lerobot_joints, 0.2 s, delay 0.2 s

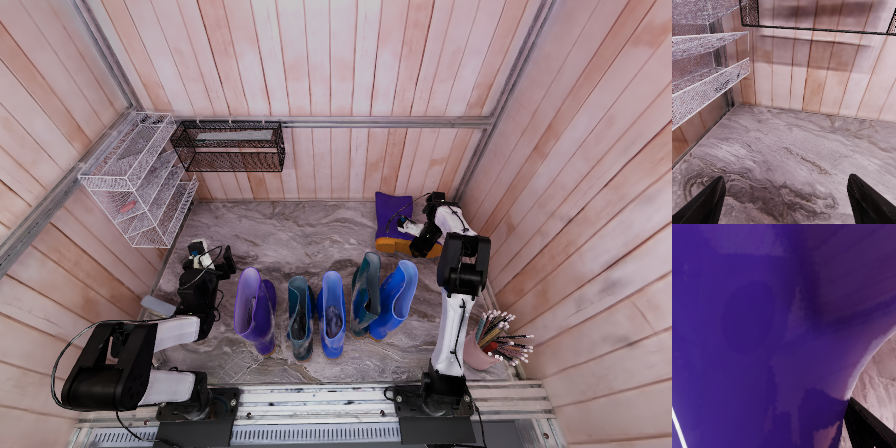R joints -8 133 108 -58 -4 -61, 477 -367 40, 15 5 -99, 79 -61 9, 75. L joints -4 79 16 55 -11 -4, 374 320 171, 98 15 -13, 16 -99 5, 87. Camera -125 -46 900, 64 -1 -77, -1 -100 0
{"right_j1.pos": -8.3, "right_j2.pos": 132.9, "right_j3.pos": 108.3, "right_j4.pos": -58.2, "right_j5.pos": -4.1, "right_j6.pos": -61.1, "right_grip.pos": 80, "left_j1.pos": -3.7, "left_j2.pos": 79.3, "left_j3.pos": 16.3, "left_j4.pos": 55.2, "left_j5.pos": -11.3, "left_j6.pos": -4.2, "left_grip.pos": 92}

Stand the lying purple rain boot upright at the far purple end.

{"right_j1.pos": -8.0, "right_j2.pos": 124.9, "right_j3.pos": 107.6, "right_j4.pos": -55.8, "right_j5.pos": -11.0, "right_j6.pos": -65.3, "right_grip.pos": 38, "left_j1.pos": -7.5, "left_j2.pos": 71.1, "left_j3.pos": 26.5, "left_j4.pos": 29.6, "left_j5.pos": -11.2, "left_j6.pos": -6.8, "left_grip.pos": 92}
